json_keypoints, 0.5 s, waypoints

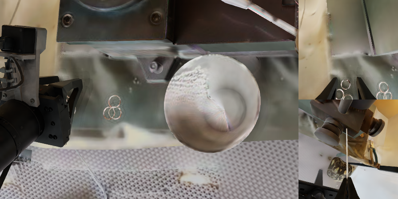R 115 -241 231, 66 -8 -75, 34 -86 39, 2. L 277 223 28, 59 -8 -80, -15 -99 -1, 32. Camera 151 -200 722, 14 39 -91, 6 -92 -39
{"right": {"points": [35.5, -232.3, 320.3, 111.4, -232.0, 226.7, 118.7, -250.8, 235.1]}, "left": {"points": [205.5, 232.9, 124.0, 272.7, 197.1, 27.7, 280.7, 249.0, 28.2]}}

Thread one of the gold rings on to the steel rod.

{"right": {"points": [70.1, -185.4, 298.3, 136.5, -112.1, 229.6, 150.7, -126.1, 231.4]}, "left": {"points": [205.1, 233.1, 123.6, 272.3, 197.0, 27.3, 280.3, 248.5, 27.7]}}
